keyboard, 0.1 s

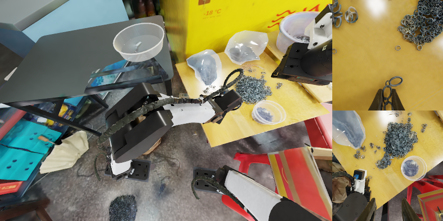R 292 252 214, 18 88 44, 93 0 -38, 37. L 181 526 241, 30 86 41, 82 -1 -57, 14. Camera 548, -10 89 45, 99 11 0

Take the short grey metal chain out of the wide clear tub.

R> x1 L> x3
